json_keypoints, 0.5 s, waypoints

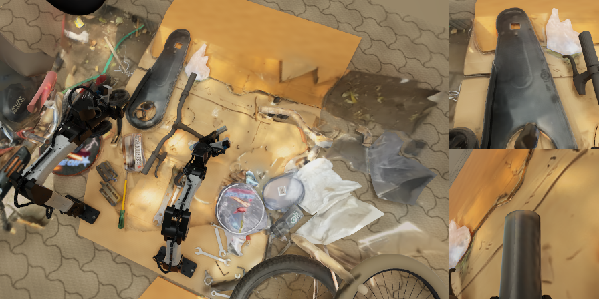R 636 -179 112, 92 3 -40, -29 -64 -72, 27. L 556 258 267, 89 -3 -45, -3 -100 0, 81. Camera 374 -357 1244, 18 9 -98, 45 -90 0
{"right": {"points": [525.9, -182.5, 160.1, 642.6, -163.9, 128.8, 629.0, -193.6, 95.3]}, "left": {"points": [449.2, 262.1, 320.6, 554.5, 207.6, 266.8, 558.0, 308.9, 266.5]}}

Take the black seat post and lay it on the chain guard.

{"right": {"points": [464.0, -96.1, 212.8, 581.7, -70.8, 211.8, 580.3, -72.7, 191.9]}, "left": {"points": [449.0, 262.1, 320.7, 554.4, 207.6, 267.0, 557.9, 308.9, 266.7]}}
